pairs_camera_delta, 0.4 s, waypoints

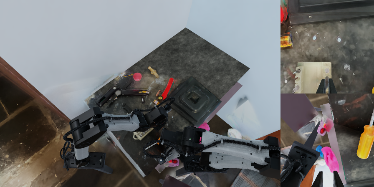R 177 273 780, 1 48 88, -49 -76 43, 15. L 115 146 934, 47 5 88, 65 65 -38, 5. Camera 936, -2 -49 -87

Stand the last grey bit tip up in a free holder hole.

R: position x=+0 y=+0 z=+0 rotation rx=-0.2 ry=+0.3 rz=-0.1 grip=-1 | L: position x=+3 y=-2 z=-3 rotation rx=-2.0 ry=-1.7 rz=+1.0 grip=-5
